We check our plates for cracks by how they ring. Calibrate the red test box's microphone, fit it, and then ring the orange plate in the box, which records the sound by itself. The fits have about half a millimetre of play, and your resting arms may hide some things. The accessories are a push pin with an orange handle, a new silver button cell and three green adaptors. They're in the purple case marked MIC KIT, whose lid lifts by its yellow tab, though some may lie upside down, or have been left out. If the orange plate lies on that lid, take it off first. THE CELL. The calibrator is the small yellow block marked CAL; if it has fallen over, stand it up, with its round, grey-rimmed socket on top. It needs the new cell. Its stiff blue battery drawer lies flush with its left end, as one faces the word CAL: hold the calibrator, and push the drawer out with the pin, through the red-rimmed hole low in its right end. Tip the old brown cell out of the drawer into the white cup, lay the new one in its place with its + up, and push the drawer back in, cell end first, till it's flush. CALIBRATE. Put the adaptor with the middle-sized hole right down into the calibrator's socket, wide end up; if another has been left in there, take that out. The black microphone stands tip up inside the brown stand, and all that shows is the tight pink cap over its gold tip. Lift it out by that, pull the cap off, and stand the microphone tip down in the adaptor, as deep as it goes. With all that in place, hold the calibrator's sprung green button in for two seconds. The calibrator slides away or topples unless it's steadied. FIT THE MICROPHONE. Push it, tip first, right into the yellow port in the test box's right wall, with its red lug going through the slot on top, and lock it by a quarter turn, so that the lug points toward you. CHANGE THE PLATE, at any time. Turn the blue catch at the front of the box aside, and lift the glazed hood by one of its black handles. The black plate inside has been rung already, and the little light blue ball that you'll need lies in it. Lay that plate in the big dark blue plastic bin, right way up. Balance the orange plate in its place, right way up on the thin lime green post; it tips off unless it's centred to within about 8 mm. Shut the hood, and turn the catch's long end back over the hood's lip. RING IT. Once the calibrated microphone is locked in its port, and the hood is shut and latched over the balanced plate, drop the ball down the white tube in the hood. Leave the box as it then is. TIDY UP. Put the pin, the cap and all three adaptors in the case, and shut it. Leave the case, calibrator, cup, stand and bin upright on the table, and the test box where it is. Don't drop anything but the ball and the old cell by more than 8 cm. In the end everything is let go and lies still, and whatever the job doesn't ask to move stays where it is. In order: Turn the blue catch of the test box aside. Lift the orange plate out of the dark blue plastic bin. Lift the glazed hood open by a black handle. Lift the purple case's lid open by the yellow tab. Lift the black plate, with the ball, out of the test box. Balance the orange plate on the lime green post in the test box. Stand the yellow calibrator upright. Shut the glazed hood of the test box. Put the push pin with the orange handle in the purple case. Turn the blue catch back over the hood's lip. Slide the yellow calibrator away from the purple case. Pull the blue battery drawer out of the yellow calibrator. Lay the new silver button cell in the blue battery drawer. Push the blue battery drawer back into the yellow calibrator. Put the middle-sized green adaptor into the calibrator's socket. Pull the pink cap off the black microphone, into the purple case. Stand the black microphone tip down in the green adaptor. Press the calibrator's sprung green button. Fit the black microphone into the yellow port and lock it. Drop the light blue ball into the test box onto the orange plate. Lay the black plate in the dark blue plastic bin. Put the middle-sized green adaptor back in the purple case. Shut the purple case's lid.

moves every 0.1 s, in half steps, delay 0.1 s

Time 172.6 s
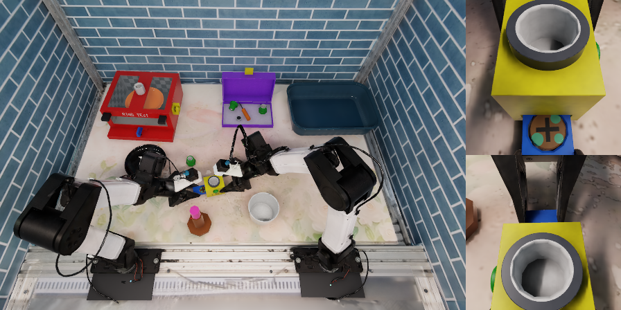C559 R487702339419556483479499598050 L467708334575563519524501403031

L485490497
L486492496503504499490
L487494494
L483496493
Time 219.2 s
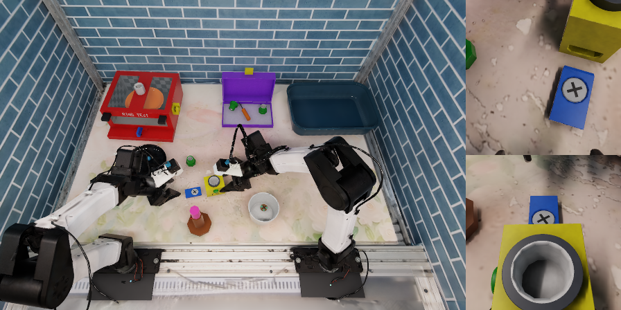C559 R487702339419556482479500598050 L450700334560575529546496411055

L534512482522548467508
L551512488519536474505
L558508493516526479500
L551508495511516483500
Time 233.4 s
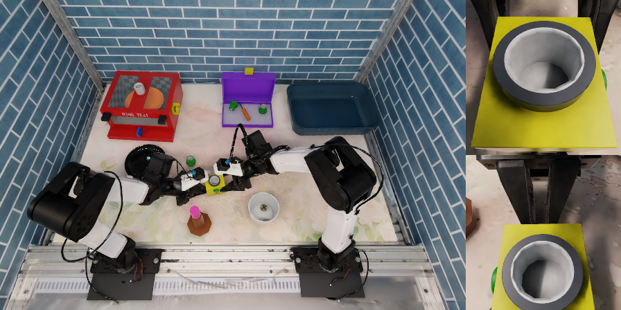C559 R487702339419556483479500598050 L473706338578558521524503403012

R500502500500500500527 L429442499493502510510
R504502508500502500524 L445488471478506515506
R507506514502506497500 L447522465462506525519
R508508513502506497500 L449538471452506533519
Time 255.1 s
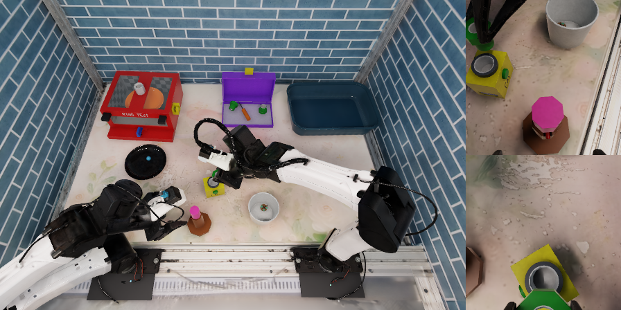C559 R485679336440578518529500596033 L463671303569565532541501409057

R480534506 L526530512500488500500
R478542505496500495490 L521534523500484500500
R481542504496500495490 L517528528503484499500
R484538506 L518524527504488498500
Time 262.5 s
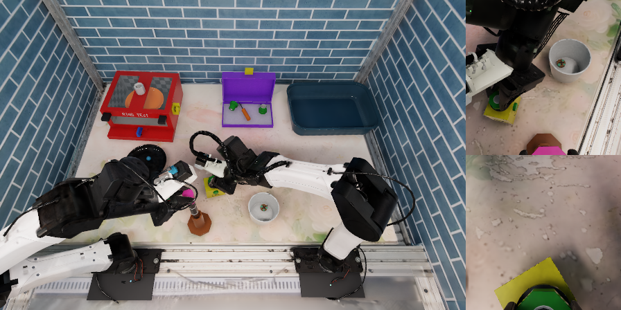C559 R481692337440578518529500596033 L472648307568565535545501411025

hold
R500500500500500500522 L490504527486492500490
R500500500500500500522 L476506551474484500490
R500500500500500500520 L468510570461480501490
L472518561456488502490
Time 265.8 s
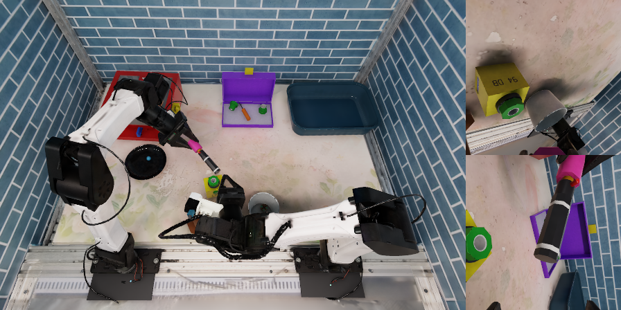C559 R491670325482529594521408532054 L469669357565575487569450552025

R508482503507506500500 L526522472467486492490
R506486502507504500500 L526524467466488494490
R504488501 L525522466466488494490
R501492498 L524518468468488493490
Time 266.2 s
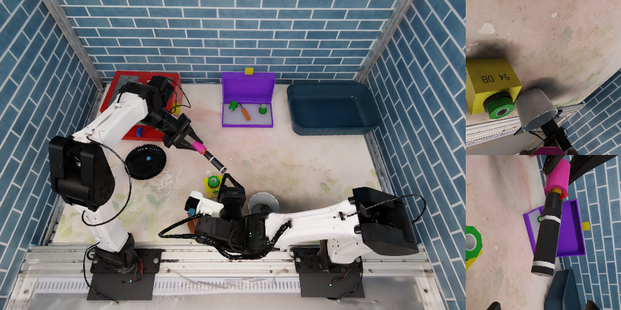C559 R492669326484526595521407529054 L472671357567573486565453560025

R500496500 L522518467468490493490
L522516467470490495490
L516512468474494495490
L511510469477496495490
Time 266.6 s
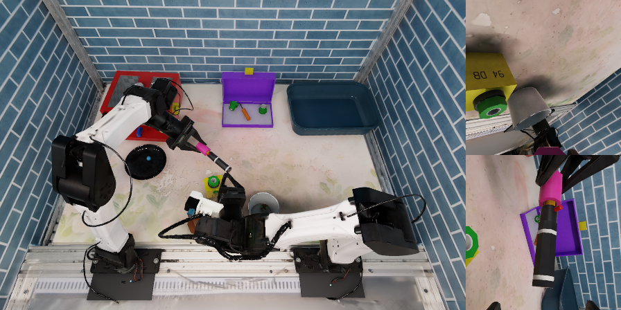C559 R492668326485525596521406528054 L475672356568572485561456566025

L505508470479498496490
L505508470481500497490
L504506469482500495490
L504508469482500495490
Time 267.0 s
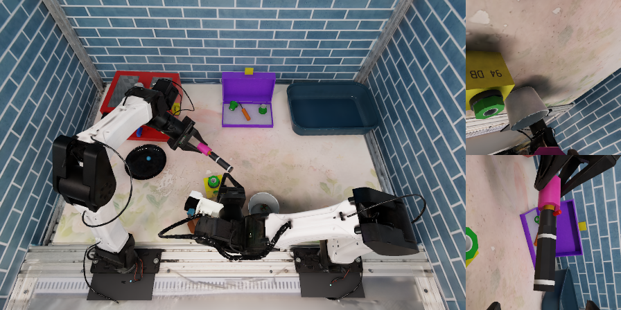C559 R492668326484525596521406528054 L475672356569571485560456567025

L504506472483500496490
L502502479488500500490
L502498487493502500490
L500500493
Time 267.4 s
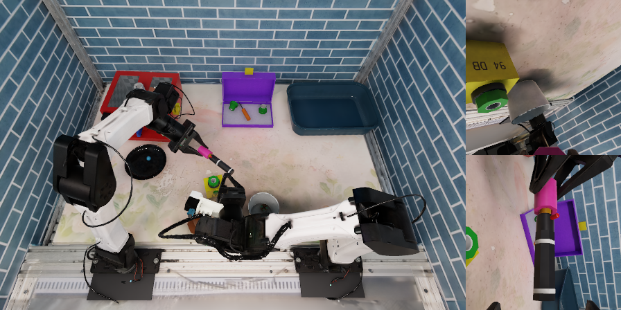C559 R492668326484525596521406528054 L476673353570569481559459569025

hold
hold
hold
L499500504
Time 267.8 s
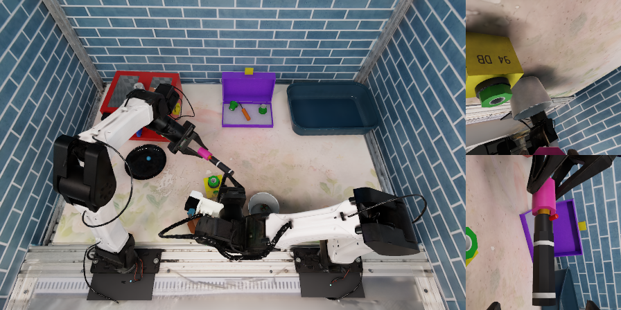C559 R492668326484525596522406528054 L475673352570569480559461570025

L499500504
L499500504
L499500504
hold
hold
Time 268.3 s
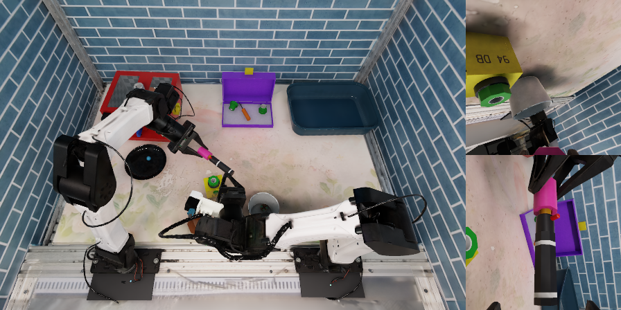C559 R492668326484525596522406528054 L475673353570569480559460570025

hold
hold
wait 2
R499504523498500503500
R499510542
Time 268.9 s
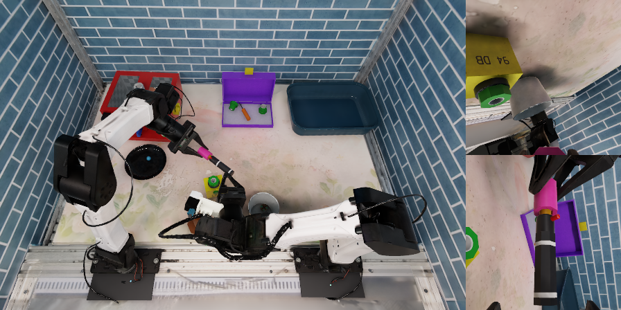C559 R492668326484525595521407528054 L476673353570569480560460570025

R497508544498500506500
R490504541500498507500
R482502534500496507500
R482504531499496504500
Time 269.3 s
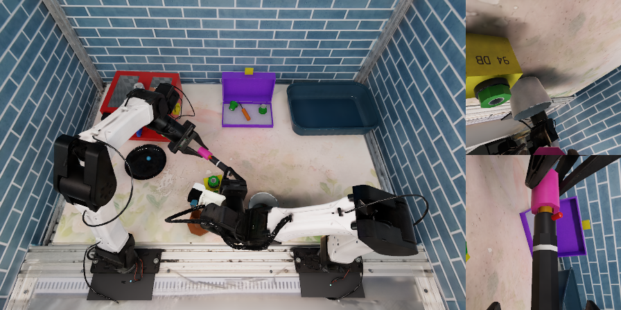C559 R493670333484526595524407529054 L476673353570569480560460570025

R484508528
R484512521
R485518519
R487518520
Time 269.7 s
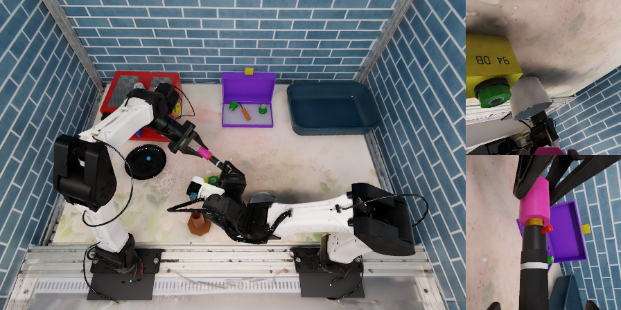C559 R492669336483525595525408529054 L476673353570569480560460570025

R487518520
R487518520501498498500
R487516516
R491514511
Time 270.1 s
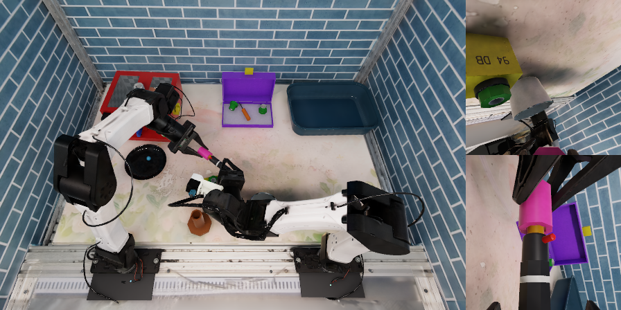C559 R491670339483525595525407529054 L476673353570569480560460570025

R491512506
R492512504
R494514506
R495514504
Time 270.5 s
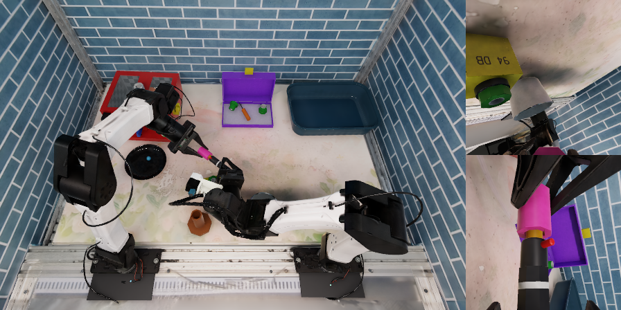C559 R491670339482525595525407528054 L475673353570569480560460570025

R496512502
R497506501
hold
hold
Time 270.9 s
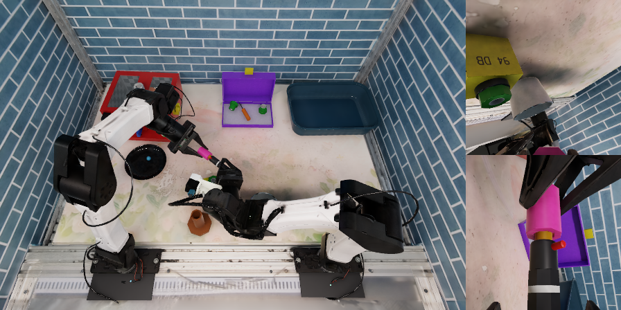C559 R490672340483525595524407529054 L475673353569569480560460570025

hold
R499500502500500500460
R499500502500500500460
R500500500500500500465
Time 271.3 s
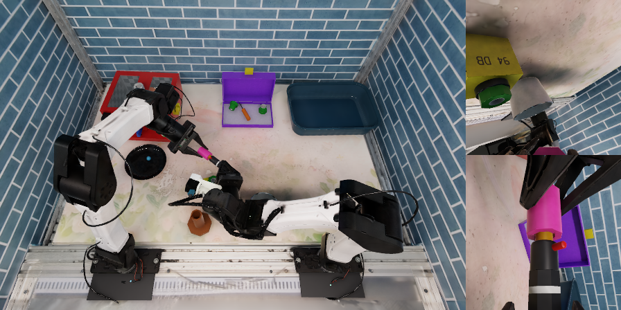C559 R490672340483525595524407529020 L475673353569569480560460570025

R500498500500500500481
R500498500500500500482
R500500500500500500482
R504498498 L498500503
R505496496 L494500506
R509494494 L493500507
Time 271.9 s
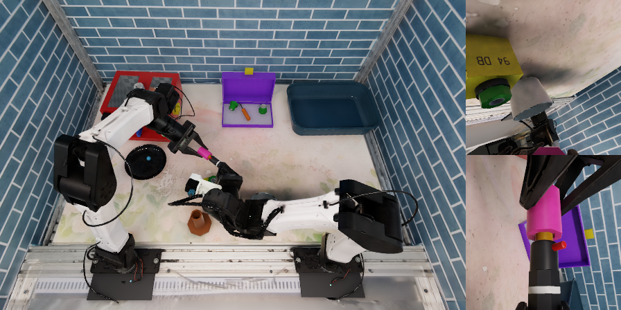C559 R490672340483525595524407529020 L475673353569569479560461570025

R511494491 L492502509
R516492487499500502490 L487500513
R520490484 L482498517
R527492482 L478498519
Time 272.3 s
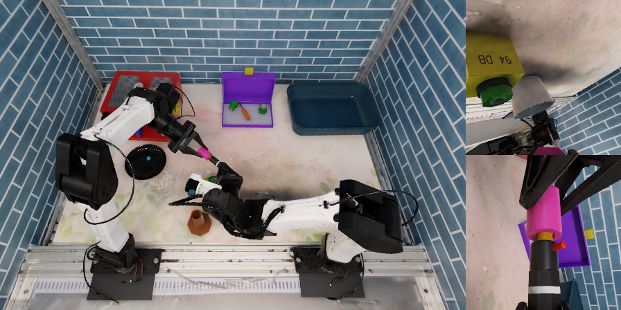C559 R490672340482525595524407529020 L476673352569569477561462570026

R529494478 L473500526504498498490
R529496478 L470502528507496500490
R532502478 L466506533509496501490
R535506480 L460508538512496503490
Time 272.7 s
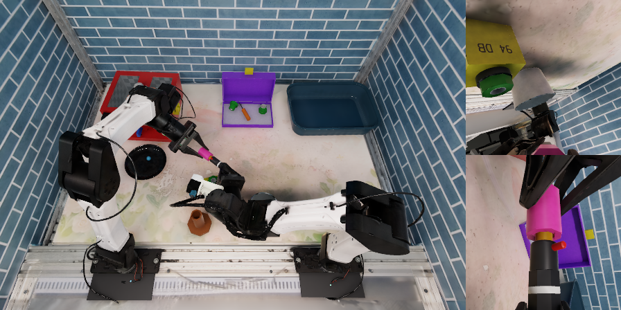C559 R491671338480526595525408530020 L476672351570566473561464571026

R537510481501504496490 L460508543514496504490
R534508484502504494490 L460508546517494504490
R532508485501506491490 L459508547520494506490
R532508485501506491490 L458510549520492506490
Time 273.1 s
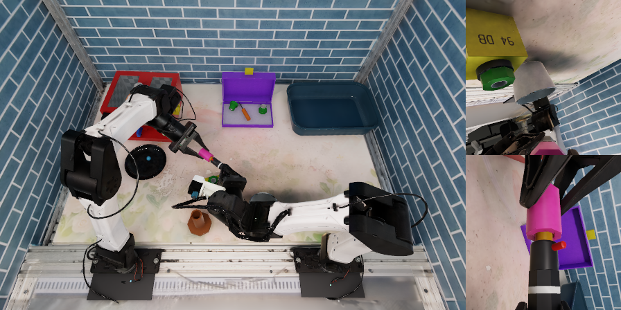C559 R491671338479525594527409531020 L476671350571564470561465571026

R532508488501506491490 L458510549520492506490
R532508488502506489490 L458510549520492506490
R532508488502506489490 L458510549522492507490
R532508488502506489490 L460510550522492507490
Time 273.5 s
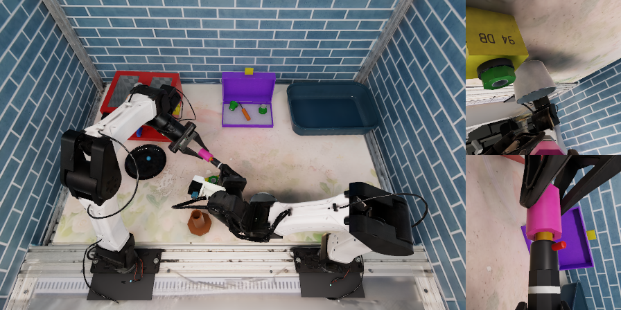C559 R491671338479525594528409531020 L476671350571564470561465571025

R532508488502506489490 L460510550522492507490
R532508488502506489490 L460510550522492507490
R532508488502506489490 L460510550522492507490
R532508488500506488490 L460510550522492507490
R532508488500506488490 L460510550522492507490
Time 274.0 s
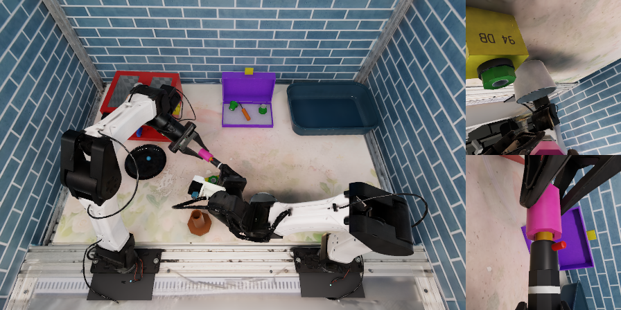C559 R491671338479525594528409531020 L476671350571564470561466571025

R532508488500506488490 L460510550522492507490
R500500500500500500490 L500500500500500500490
hold
L496502502
L497502505
R512504496502502494490 L485510523508496506490
R528510494502508487490 L471516541515494510490
R539516492502510482490 L459520555520492513490
R549518491504512479490 L451522563523492515490
R552520491503514478490 L449522567526492515490
R558522488504514476490 L442524574529490517490
R564522487505516474490 L437526581532490516490
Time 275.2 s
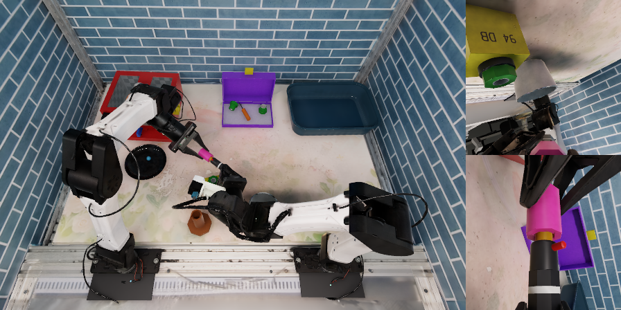C559 R491671338479525594528409531020 L476671350570564469562467571025

R569522486506516473490 L432526585534488518490
R573524484504516472490 L430528588536488519490
R572522485504518472490 L427526589536488519490
R573522484505518470490 L423526591537488520490
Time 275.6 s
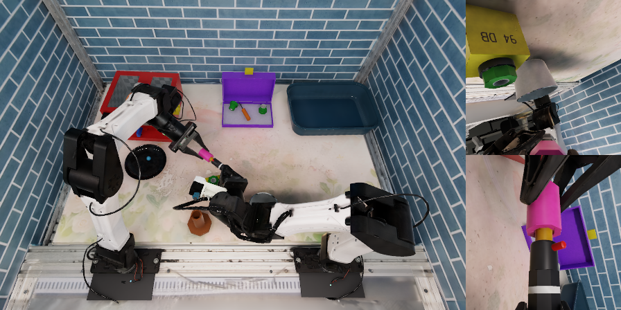C559 R495673336481526595525408530020 L473673354569567474561465571025

R558514488505514477490 L442518567526490515490
R542498491507512490490 L472514527512500510490
R529486493506510499490 L488512511504502508490
R522482495505508503490 L490512508501502506490
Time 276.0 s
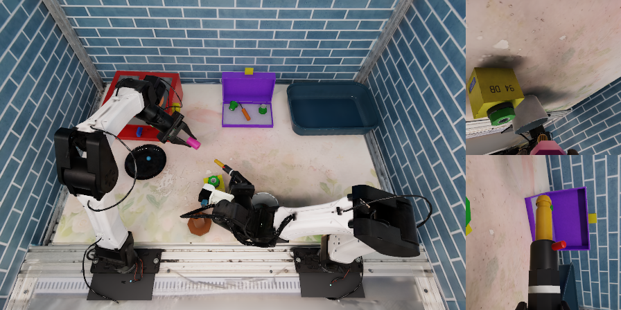C559 R501677335488528595514405529020 L465674363567573485559460570025

R518482498504506505490 L494510501
R516480498506506506490 L496510499
R513482499506506506490 L495508497
R513482499506506506490 L495508497
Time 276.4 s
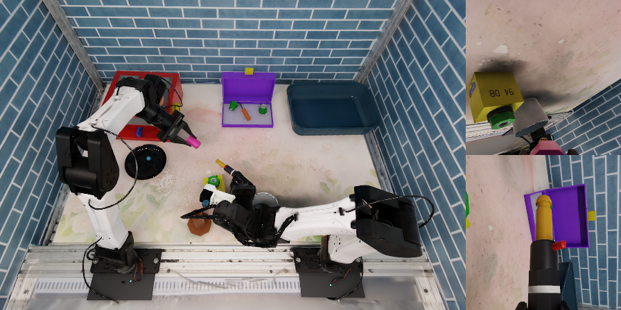C559 R502677335489527596514405529020 L465674364566574485560460570025

R510484499504504505490 L495508497
R508490498 L497506498
R506496499 L497504498
hold
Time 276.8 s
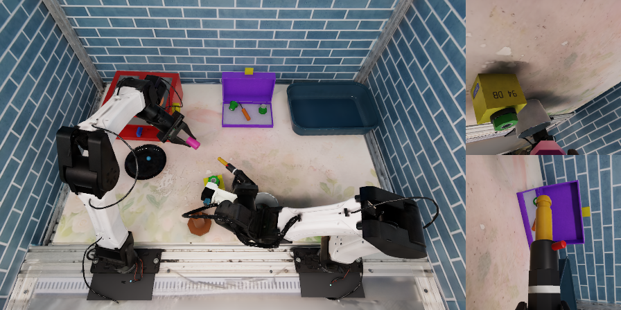C559 R503674334490525596517405527020 L465675364565574485561461569025

hold
hold
hold
R492502502490510508490 L510506514514510504490
R486502503481520514490 L520514528527518510490
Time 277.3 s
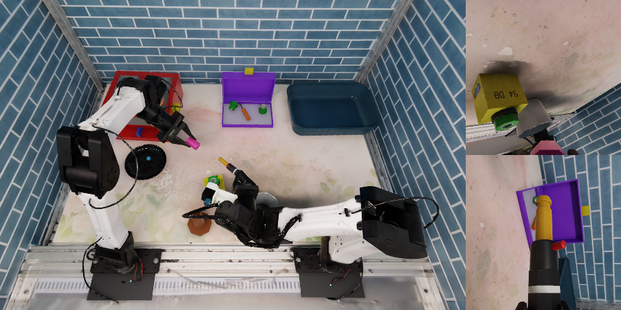C559 R503675334491526596517405527020 L465675364565575485561461569025

R481498504475528524490 L527518539539526514490
R486506503469532525490 L533518548545530515490
R502520501467532521490 L531516554547530516490
R510528499462534521490 L528516559549528516490
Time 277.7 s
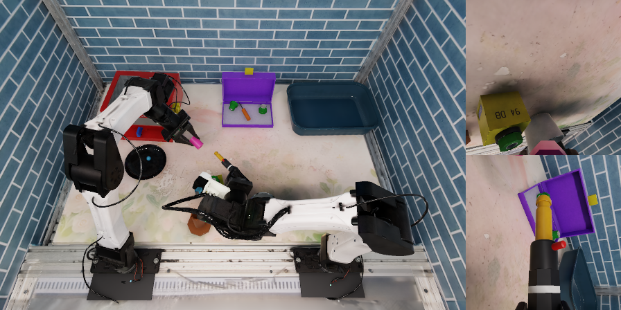C559 R498670335497534594534412532020 L468678367558580488571457556025

R511528498461534520490 L527516561551528517490
R510524499460536521490 L528516559551530517490
R508522498460536521490 L530514563554530516490
R508522496460536521490 L531514566554530516490
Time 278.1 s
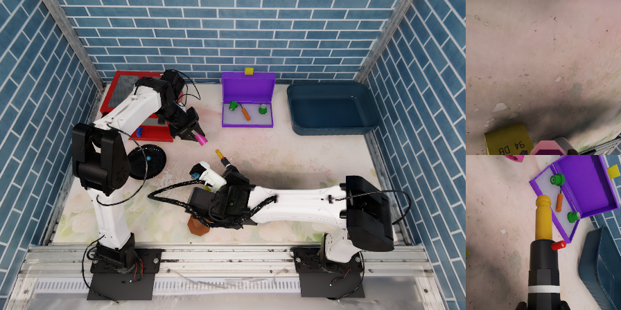C559 R497670336507550586554426539020 L472682374549587498583454533025

R506524494460534521490 L531512566554530516490
R506524492460534521490 L531512569554530516490
R504522493460534521490 L531512569554530516490
R501522491460534521490 L533510570555530515490
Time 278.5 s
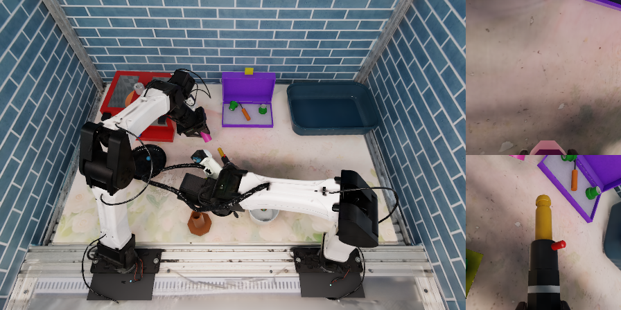C559 R496670336511562577569439539020 L474685379543590508589457514025

R500520493460534521490 L533510570555530515490
R499520490457534522490 L533514567554530516490
R498520489457534522490 L535518564553530518490
R498520489457534522490 L535520564551530517490
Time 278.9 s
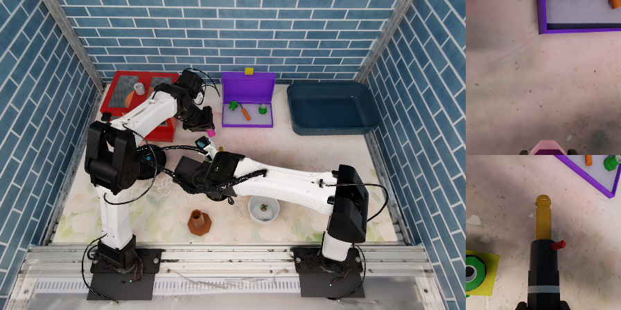C559 R494668337512577563585460533020 L478688388537590523593465489025

R494520487457532522490 L540514570554530516490
R495520485457532522490 L543508576555530515490
R493518486457532522490 L551498586557530516490
R493518486457532522490 L560490595559530515490
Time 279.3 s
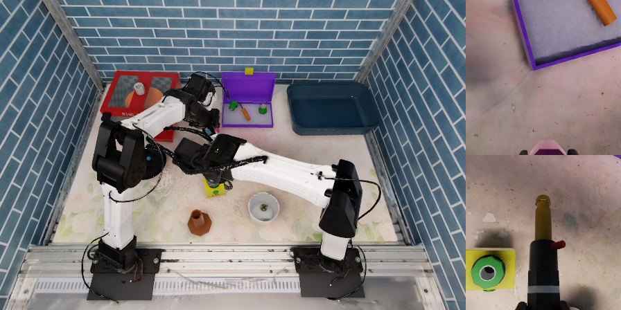C559 R493668338508587548595478523020 L483692395534587535592477469025

R491518485460530521490 L569478603556526513490
R492518483462526518490 L573466608556522510490
R492518483465522517490 L572458605552518508490
R490516486465522517490 L560490587543512507490
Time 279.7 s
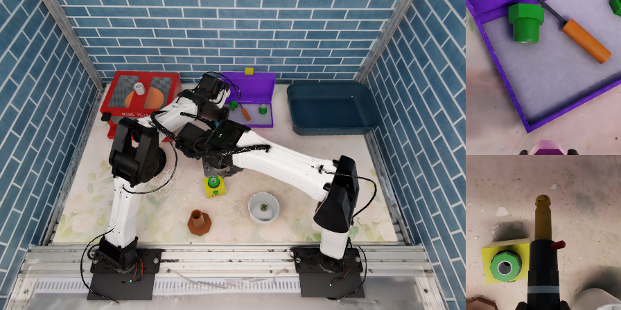C559 R492667337503594535599493511020 L492694408533582547588491454025

R489514488465524517490 L549522571534508506490
R488512490467522517490 L539540554527506503490
R486512488466524518490 L526538541522504500490
R486512486462526521490 L519520537520500494490
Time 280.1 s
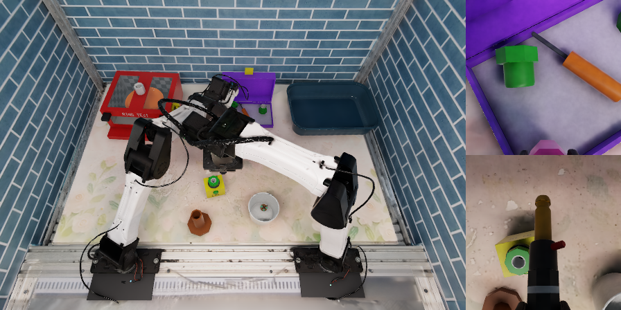C559 R491667338496597525600504500020 L495703414530580551586499450025

R483510489459528526490 L517494533520500492490
R481508490458530527490 L513500523516500494490
R478508490459530530490 L512498518512500496490
R472504488459530533490 L513494516512500496490
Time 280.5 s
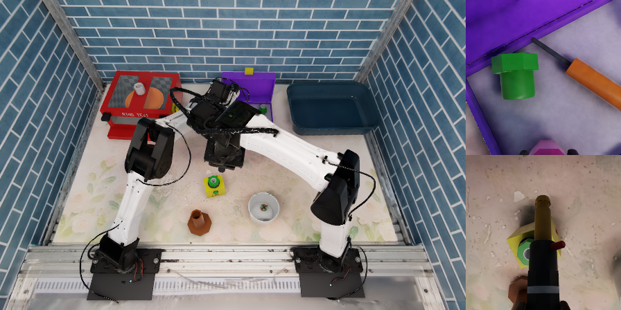C559 R490666338487598512597515482020 L496703416532578554586500449026

R470502487458530535490 L513494516512500496490
R470500487458530535490 L512494515511500495490
R474498485456530533490 L510494514509498497490
R477494485457530532490 L508496510507500497490
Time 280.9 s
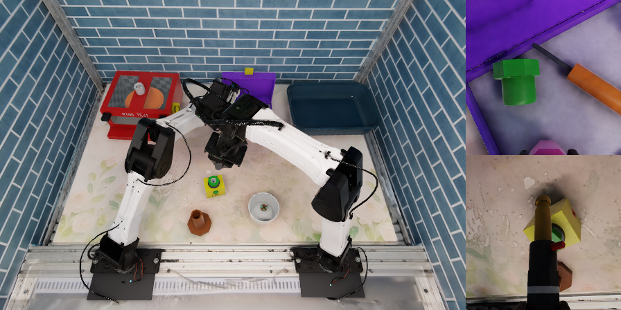C559 R487667338474596500590525463020 L496703417532576556586501450026

R476490486456530531490 L507494507
R476486486457532529490 L505496503
R474486488455532525490 L504496501
R474490488451532523490
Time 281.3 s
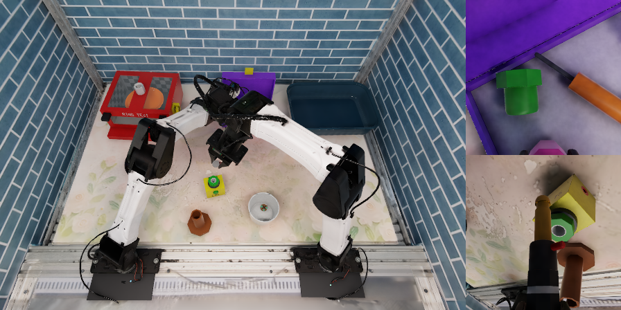C559 R486666339463593491580527446020 L497703418533574558587501450026

R477490487449532519490
R476490489448532516490
R478494490446532512490
R478492490445532511490
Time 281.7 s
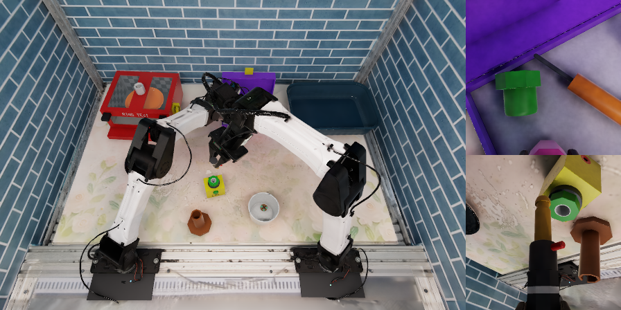C559 R484664339453586481565520427020 L497702418533574558586501450026

R481502490448528509490
R483510489454522508490
R483516489460518507490
R486518488467512507490
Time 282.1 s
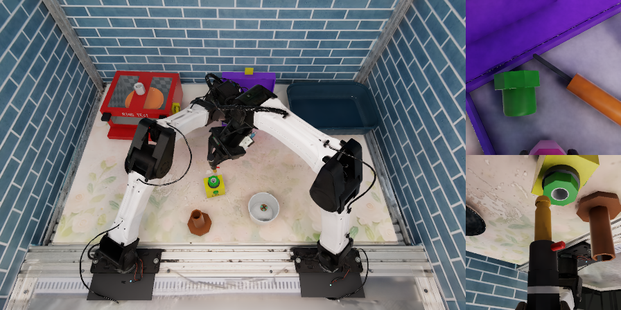C559 R482664339448581475554508416020 L497702418533574558586501450026

R489524488472506506490
R492524487480502506490
R493524486484498506490
R493518488486498507490
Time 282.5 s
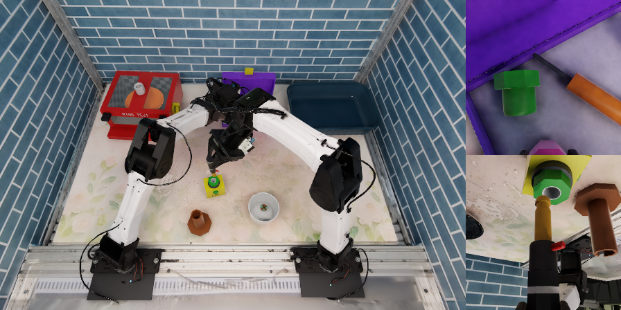C559 R482667338447580472551503414020 L497703418533574558586501450026

R492506490487498508490
R492498490489498509490
R494496491490498508490
R496496488488498507490
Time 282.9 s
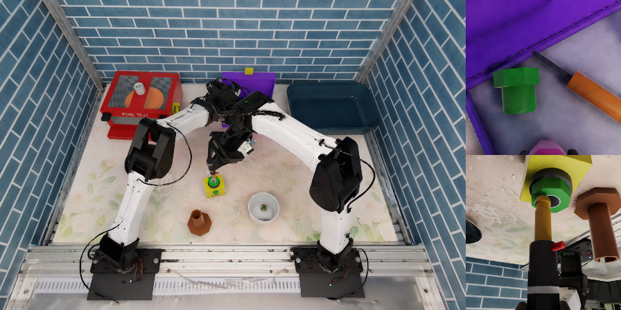C559 R481669338447580472551503414020 L497703418533575558586501450026

R496494488488496507490
R497496491489498505490
R497498493492498504490
R501500496494498501490
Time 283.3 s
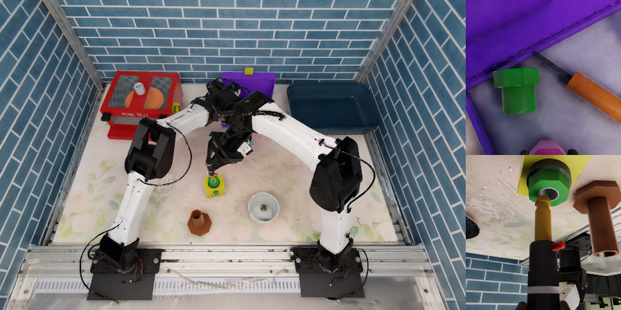C559 R481668337445578469551502414020 L497703418533575558586501450026

hold
R501504498
R499504502
R498504503
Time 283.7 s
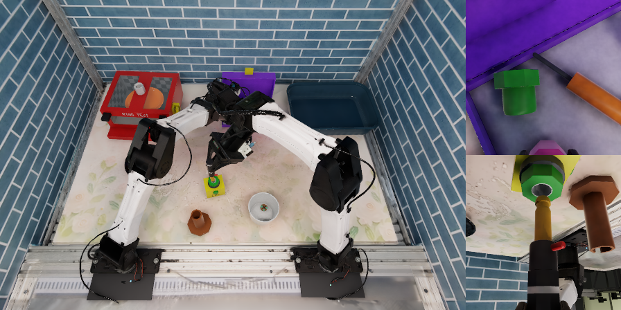C559 R481668336445577467551500414020 L497703418533575558586501450026

R498502503
hold
hold
hold
